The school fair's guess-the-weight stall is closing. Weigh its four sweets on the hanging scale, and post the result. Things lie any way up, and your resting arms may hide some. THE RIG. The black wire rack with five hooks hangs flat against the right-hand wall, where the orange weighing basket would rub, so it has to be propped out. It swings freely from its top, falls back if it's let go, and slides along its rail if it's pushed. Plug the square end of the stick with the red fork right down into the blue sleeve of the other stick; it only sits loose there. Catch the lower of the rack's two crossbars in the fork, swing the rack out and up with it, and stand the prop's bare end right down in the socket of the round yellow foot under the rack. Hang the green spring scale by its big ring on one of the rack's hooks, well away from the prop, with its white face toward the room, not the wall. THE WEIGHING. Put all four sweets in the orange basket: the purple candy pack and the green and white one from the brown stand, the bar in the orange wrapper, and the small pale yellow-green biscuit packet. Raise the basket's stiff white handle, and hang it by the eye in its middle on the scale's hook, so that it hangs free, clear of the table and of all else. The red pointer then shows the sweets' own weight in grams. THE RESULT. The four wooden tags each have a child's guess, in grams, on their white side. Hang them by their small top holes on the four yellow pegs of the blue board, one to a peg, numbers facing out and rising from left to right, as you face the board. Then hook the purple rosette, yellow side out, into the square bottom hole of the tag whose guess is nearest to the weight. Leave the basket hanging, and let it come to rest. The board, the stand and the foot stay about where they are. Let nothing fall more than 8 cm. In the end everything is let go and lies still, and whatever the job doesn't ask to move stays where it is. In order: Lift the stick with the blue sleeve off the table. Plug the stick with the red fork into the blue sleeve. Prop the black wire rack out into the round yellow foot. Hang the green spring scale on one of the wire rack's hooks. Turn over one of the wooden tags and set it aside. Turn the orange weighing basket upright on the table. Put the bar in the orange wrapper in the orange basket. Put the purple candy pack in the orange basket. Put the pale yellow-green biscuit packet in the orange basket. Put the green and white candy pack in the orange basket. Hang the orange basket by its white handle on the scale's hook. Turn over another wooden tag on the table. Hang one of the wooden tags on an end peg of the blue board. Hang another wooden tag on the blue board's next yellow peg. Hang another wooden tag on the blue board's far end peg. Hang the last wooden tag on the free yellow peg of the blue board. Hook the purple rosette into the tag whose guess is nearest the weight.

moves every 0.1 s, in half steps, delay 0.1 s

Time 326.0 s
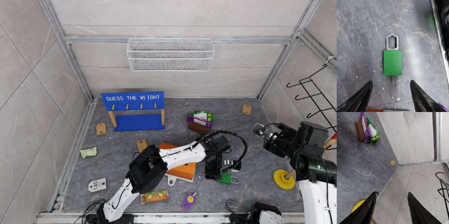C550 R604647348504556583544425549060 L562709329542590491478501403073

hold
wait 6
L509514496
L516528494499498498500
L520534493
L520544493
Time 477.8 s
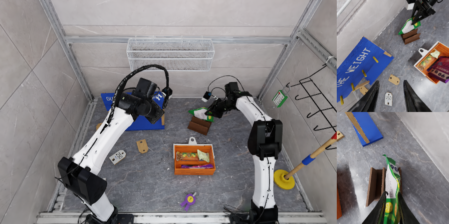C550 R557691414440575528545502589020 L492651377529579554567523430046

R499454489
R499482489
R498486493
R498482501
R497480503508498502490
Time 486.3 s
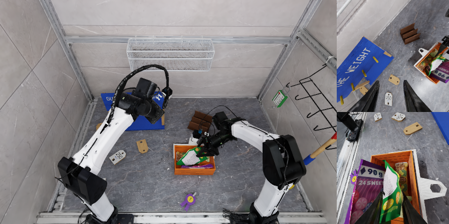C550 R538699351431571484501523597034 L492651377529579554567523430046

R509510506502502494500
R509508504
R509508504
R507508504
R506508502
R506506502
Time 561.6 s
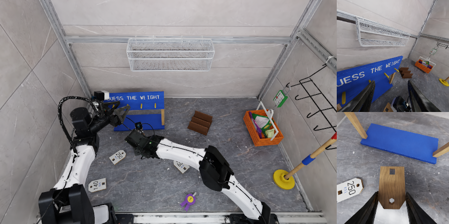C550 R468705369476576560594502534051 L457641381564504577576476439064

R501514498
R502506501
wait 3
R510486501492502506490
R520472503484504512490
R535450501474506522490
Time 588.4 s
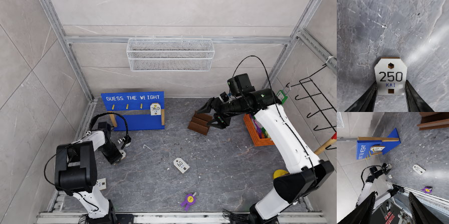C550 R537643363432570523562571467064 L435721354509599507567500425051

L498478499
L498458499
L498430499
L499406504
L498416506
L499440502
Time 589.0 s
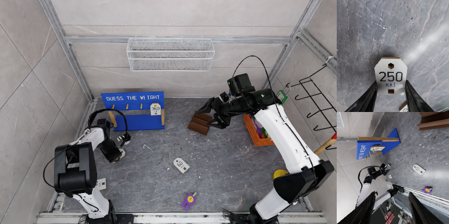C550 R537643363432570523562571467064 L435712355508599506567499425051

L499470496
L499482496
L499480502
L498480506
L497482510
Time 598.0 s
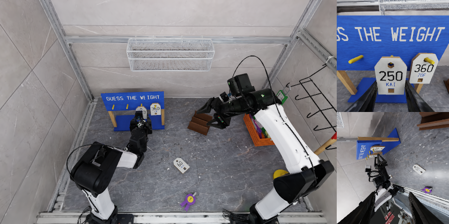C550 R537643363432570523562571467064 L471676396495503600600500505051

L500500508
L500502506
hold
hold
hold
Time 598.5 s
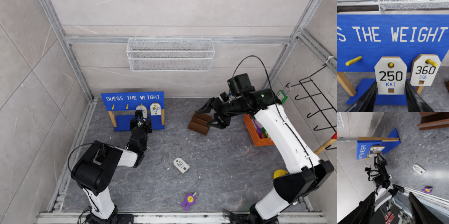C550 R537643363432570523562571467064 L471676397495503600600500505051

hold
L500500506
L499502512
L498502516
L498504516
L500502516
L500504516
L499502512501502502514
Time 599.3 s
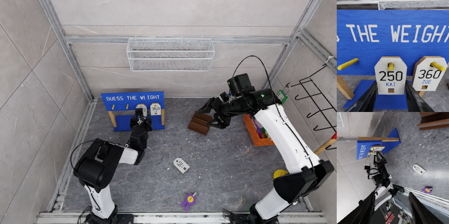C550 R537643363432570523562571467064 L471677401495502600600500505051

L498502506499502502511
L500500500500500500510
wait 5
L503498474
L506498448
L523508428495506497500
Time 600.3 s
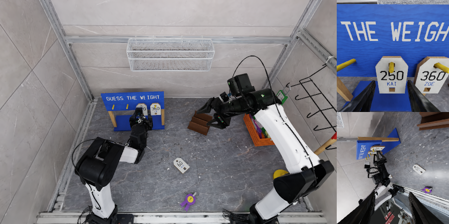C550 R537643363432570523562571467064 L471679400496504600600501504062

L536506420490508489500
L551510456484512481516
L559530487475512479516
L548544506471510484509
L559552513465512483500
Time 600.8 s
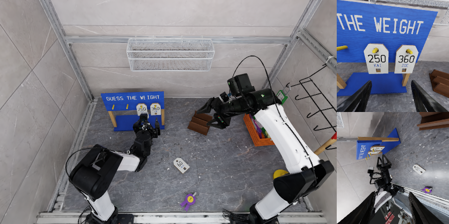C550 R537643363432570523562571467064 L481679392504511599600491497077

L568564510459514483500
L559564503462514486500
L563570496456514486500
L566574493453512483500
L552562491460508487500
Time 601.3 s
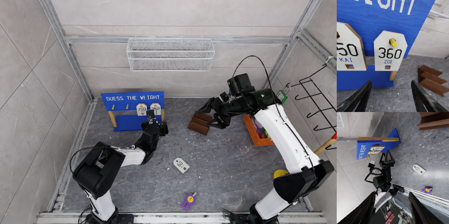C550 R537643363432570523562571467064 L493685395514529595597478492077

L557564482456508486500
L554570475452506487500
L564572469444506485500
L568572462440504484500
L559574449438500486500
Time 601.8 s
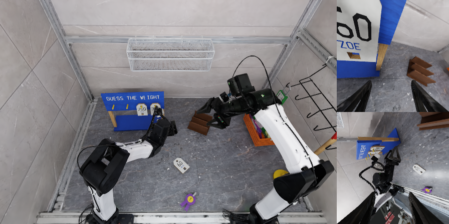C550 R537643363432570523562571467064 L507692393523549584593465494077

L553574442435498487500
L543572433432494490500
L538568427432492492500
L530562419433488497500
L525560412432486499500
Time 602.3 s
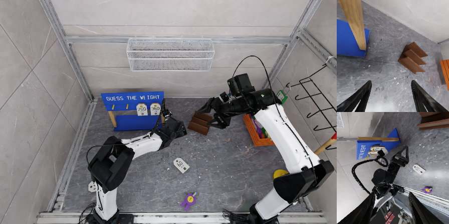C550 R537643363432570523562571467064 L518697386528570565589455510077

L517556403431484502500
L510552399431482504500
L503544395431478509500
L496538391433476511500
R521500508503502503500 L488532387434474516500
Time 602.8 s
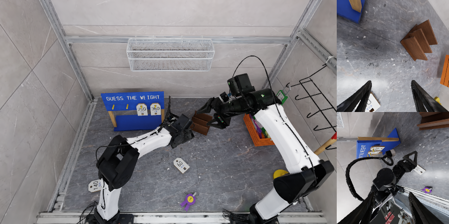C550 R537643363432570523562571467064 L526700373527587541585459533077

R542502515507504506500 L481526383433472518500
R567500520512508509500 L475520384436472522500
R580488517519508513500 L470516387438472525500
R562472508524504512500 L466518402448476524500
R551466503527500513500 L462516403450476526500
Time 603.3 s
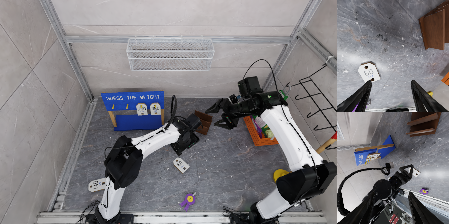C550 R550647367433568529556573461064 L528699359520597517580474554077

R541470502526498511500 L459516404453476529500
R535478499522496510500 L464512410455478528500
R523478500519496507500 L466526427465484524500
R505476497517494505500 L463538443472490521500
R493476494515494504500 L466546456478494519500
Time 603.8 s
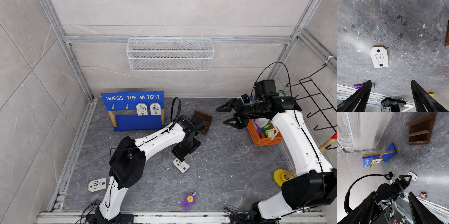C550 R558646369431563535553577465064 L527699350513599504575488565077

R494478492514494504500 L467550460481496518500
R494478492512494503500 L467550460483496518500
R494478492510494503500 L472548464483498516500
R495482495508496502500 L474546466486498515500
R497486497506498502500 L474546466486500515500
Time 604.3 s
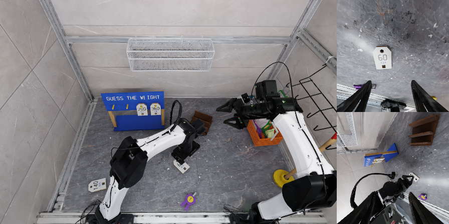C550 R557645368429561536552579469064 L527703348512599502574490567077

R498492499 L471542468485500517500
R498496499 L473534468486500515500
L473530468486500515500
L471526468486500515500
L469526467486500515500
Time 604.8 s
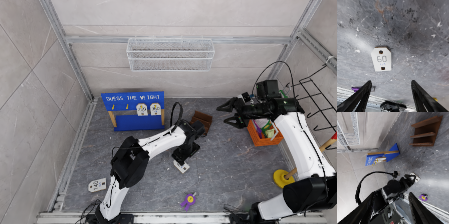C550 R557643368429560537552580471064 L527705348512599501574490567077

L469526467485500517500
L473524470488500515500
L479516478491500512500
L485508486494500507500
L491502494
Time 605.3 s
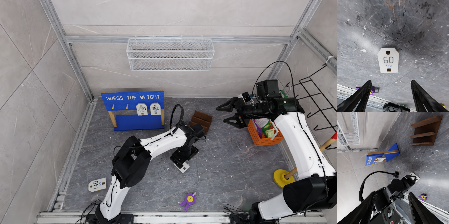C550 R557643368429560537552580471064 L524708345505600496574499567077

L496500499
hold
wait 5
L497516505
L494532509
L496530509
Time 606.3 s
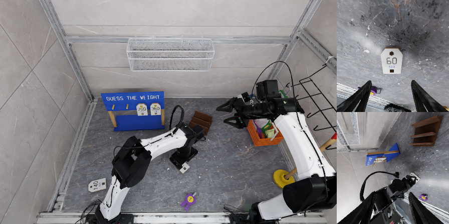C550 R557643368429560537552580471064 L522710343504600495574501567077

L501528513
L507528514
L506526510
L506528508
L507526506
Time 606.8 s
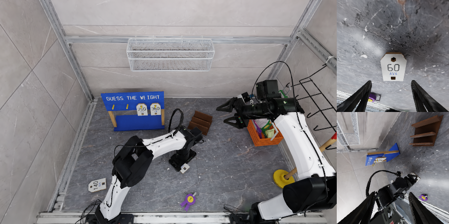C550 R557643368429560537552580471064 L522715344504600495574500568077

L509524504
L507520504
L507520504
L507520506
L505524503
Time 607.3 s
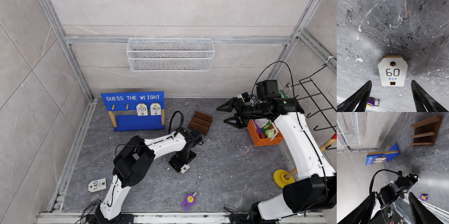C550 R557643368429560537552580471064 L522718344505600495574500568077

L505522503
L505518503
L505510505
L505508505
L505506505
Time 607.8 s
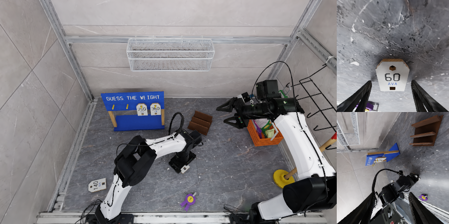C550 R557643368429560537552580471064 L522720344505600495574500568077

L503506503
L503506503
L501502502
hold
hold
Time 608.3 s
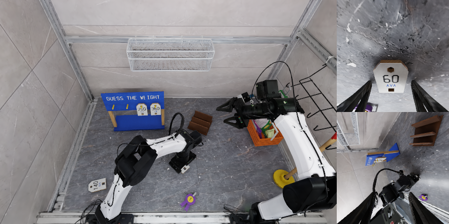C550 R557643368429560537552580471064 L523721344505600496574499568077

L500500500500500500460
L500500500500500500460
L500500500500500500460
L500500500500500500460
L500500500500500500460
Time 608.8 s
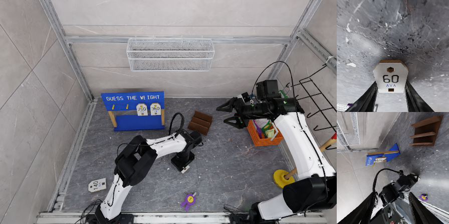C550 R557643368429560537552580471064 L523721344505600496574499568051

L500500500500500500460
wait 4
L500478500
L498458499
L498430501
L499404504
L501414502
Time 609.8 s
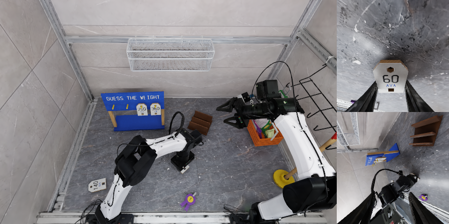C550 R557643368429560537552580471064 L523717344504600494574501567051

L498432499
L495452495
L499460498
L503460503
L505460503503500495490
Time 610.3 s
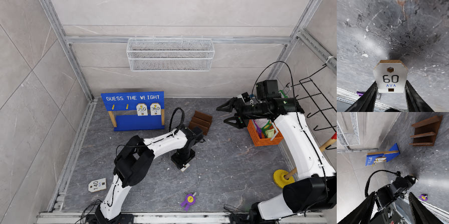C550 R557643368429560537552580471064 L522713344502600493574503567051

L505464505503500495490
L505472503
L502488501
hold
L500506500
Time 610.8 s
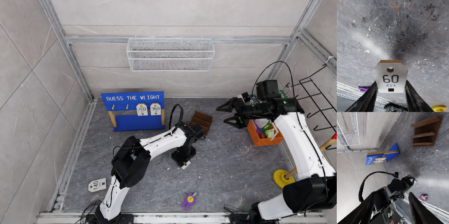C550 R557643368429560537552580471064 L523708344505600495574500567051

L500506500
L500506500
L500506500
L500506500
L500506500
L500506500
L500506500
L500504500
L488498522509504496490
L475494541519508492490
L457484561528512489490
L447466577539514485490
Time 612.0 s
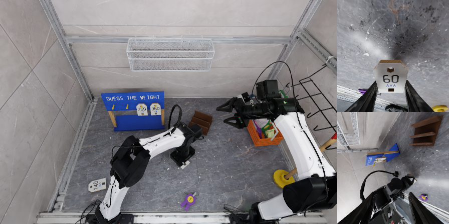C550 R557643368429560537552580471064 L520709347507600497576497565051

L458460574541514486490
L458458574544516489490
L455462575546518491490
L455470567543516495490
L446464571547514496490
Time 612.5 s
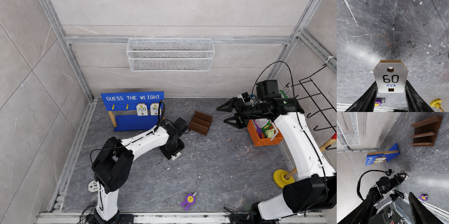C550 R557643368429560537552580471064 L509704357514598516580479557051

L445460574550516497490
L451460568546514498490
L447458575550514499490
L446456579552514499490
L446460573550514499490
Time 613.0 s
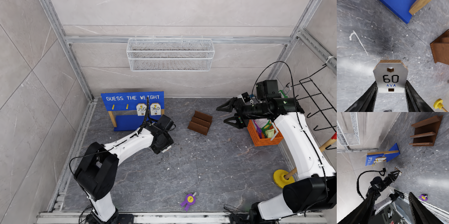C550 R557643368429560537552580471064 L497700366518592535583467545051

L443454576552514499490
L442450578556514500490
L450452572551514501490
L447448569553514504490
L445442568556514507490
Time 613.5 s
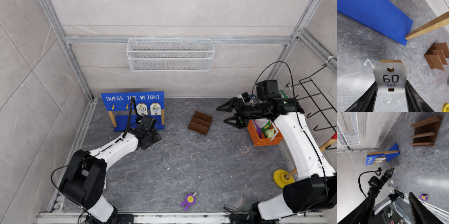C550 R557643368429560537552580471064 L484697375519583552586460531051

L449442559552512506490
L446436556556512509490
L442430555559512511490
L450436549553512512490
L443430545554510514490
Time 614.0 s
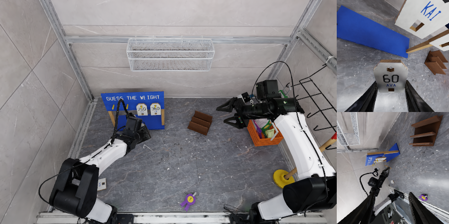C550 R557643368429560537552580471064 L470694380517572568590461519051

L441424544557510517490
L449430536552508516490
L442424532555506521490
L438418529557506526490
L448424524552504522490
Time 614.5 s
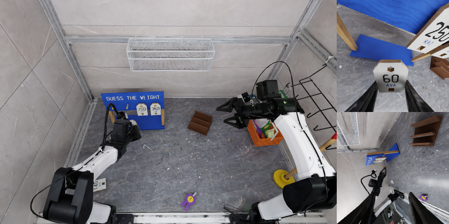C550 R557643368429560537552580471064 L458690382512559580595469508051

L441418520554502524490
L438414515558502530490
L449422513549500525490
L446418508551498528490
L448412507552498530490
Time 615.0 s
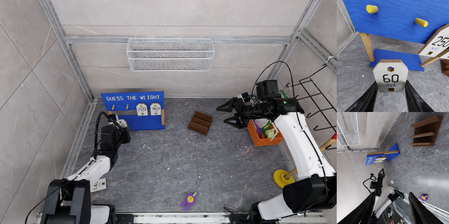C550 R557643368429560537552580471064 L446686382504546589598482504051

L452418502548498529490
L451420512546496529490
L463422523543498526490
L471430523538500520490
L483446526531500514490
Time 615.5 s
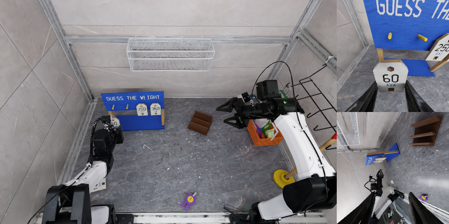C550 R557643368429560537552580471064 L437680382496532595600496505051

L492456529525502509490
L498462531521502506490
L500458533522500504490
L499448535524500504490
L498440539526500503490
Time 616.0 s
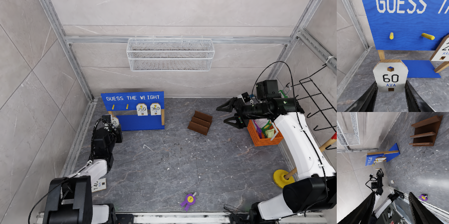C550 R557643368429560537552580471064 L437684384496533594600499504051

L496434538528500503490
L496436532528500503490
L497438526526500503490
L498438522524500502490
L499440520524500502490
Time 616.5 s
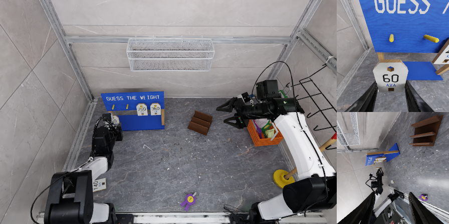C550 R557643368429560537552580471064 L437683386496531595600499504051

L499440520524500502490
L499442520524500502490
L499446518522500504490
L498456514518500503490
L498470508512500501490
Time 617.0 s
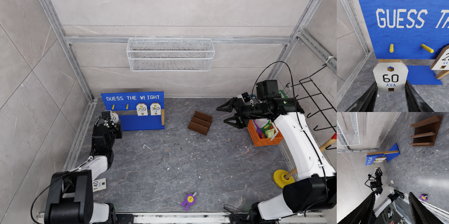C550 R557643368429560537552580471064 L436677388496524597600499504051

L499484504508500500490
L499494502
hold
L501504498
L502504499
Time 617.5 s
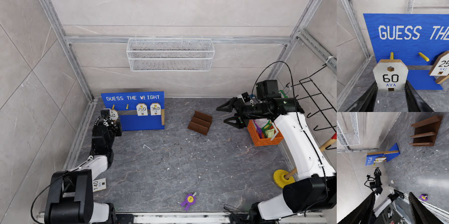C550 R557643368429560537552580471064 L436675389496520598600500504051

L502506499
L501506498
L501506498
L501506498
L501506498
L501506498
L500506500
L499506504
L496506507
L496504509
L495498511
L494490513
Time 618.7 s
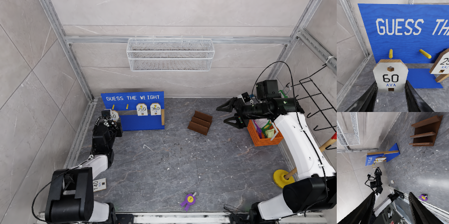C550 R557643368429560537552580471064 L437678390497523597600499503051

L494486513
L495482511
L494482509
L494482507
L494482507
L496484507
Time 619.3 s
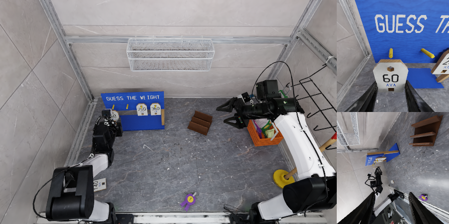C550 R557643368429560537552580471064 L436677391497522597600499503051

L497488503
L498496501
hold
hold
hold
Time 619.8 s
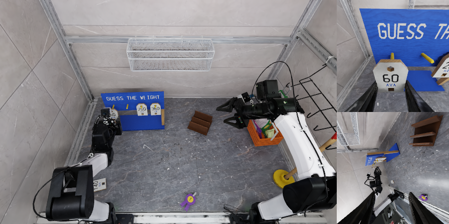C550 R557643368429560537552580471064 L436676391496521598600499504051

hold
L503502503
L505502505
L506502510
L506498510
L504496507
L503496505
L503498503
